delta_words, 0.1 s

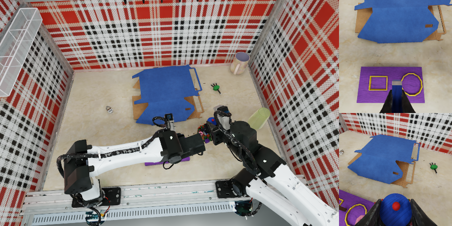R 174 646 349, -37 43 83, 91 -4 42, 41. L -1 698 299, -8 77 63, 99 0 12, 12. Camera 874, 0 86 52, 100 0 0

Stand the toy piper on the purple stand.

R left 5 up 28 away 10 tipaway 5 cw 1 tipleft 5 close 15 L left 6 away 1 ccw 1 tipleft 1 close 12
